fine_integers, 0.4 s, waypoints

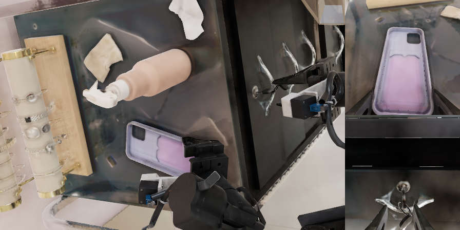R 322 213 778, 33 94 -3, 95 -33 -2, 33. L 287 374 901, 44 67 -59, 83 -55 -1, 78. Camera 421 -149 1543, -6 62 -79, -45 -72 -53
32245,21309,77800,-14804,-10384,-14211,3328,28744,37410,90094,-21836,-11615,-10914,7843

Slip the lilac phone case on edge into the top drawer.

32290,20376,78337,-14800,-10320,-14494,3372,28099,33514,94028,-21833,-11347,-11188,6760
